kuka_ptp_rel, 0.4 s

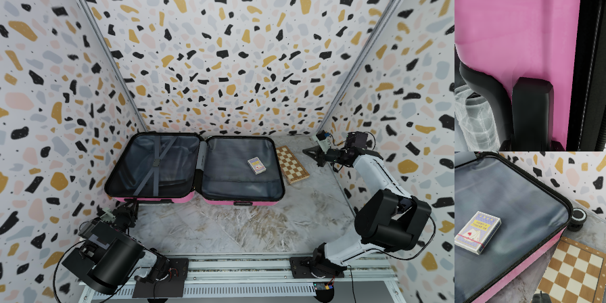R joints -21 97 80 -38 -56 -51, 421 -318 231, 59 66 -46, 75 -66 1, 0. L joints 65 81 14 27 61 -51, 242 470 82, 95 -4 -30, 30 -4 95, 27. Camera -58 62 802, 64 -2 -77, -1 -100 1

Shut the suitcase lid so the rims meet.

R: PTP_REL {A1 0.07, A2 -0.03, A3 0.06, A4 0.00, A5 0.17, A6 0.19}
L: PTP_REL {A1 -1.92, A2 -16.66, A3 -0.03, A4 -7.33, A5 -4.76, A6 -0.23}
L: GRIP(0.0)
